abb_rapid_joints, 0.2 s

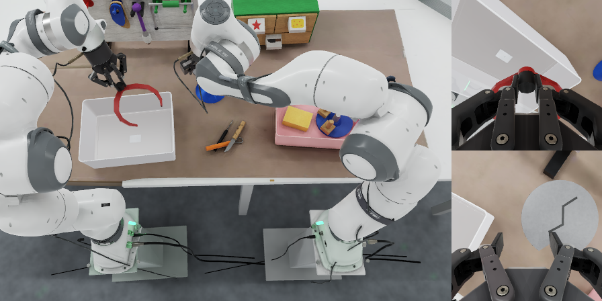R joints 24 7 23 -105 -8 130 18, 466 83 230, 27 21 -94, 56 -83 -2, 66. L joints 3 -12 -6 -124 -15 97 -41, 422 347 193, -25 -24 -94, 70 -71 -1, 24. Camera -192 -12 1110, 38 1 -92, 0 -100 -1
T_ROB_R: MoveAbsJ [24.0,6.9,22.9,-104.7,-8.0,130.1,18.0], vmax, fine, tool0;
T_ROB_R: g_MoveTo 66.4;
T_ROB_L: MoveAbsJ [2.5,-12.3,-6.3,-123.7,-14.7,96.7,-41.4], vmax, fine, tool0;
T_ROB_L: g_MoveTo 24.2;

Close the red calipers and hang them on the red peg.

T_ROB_R: MoveAbsJ [26.9,12.5,23.7,-101.5,-12.9,133.6,21.0], vmax, fine, tool0;
T_ROB_R: g_MoveTo 44.2;
T_ROB_L: MoveAbsJ [2.5,-13.1,-6.3,-124.4,-14.7,96.9,-40.7], vmax, fine, tool0;
T_ROB_L: g_MoveTo 0.2;
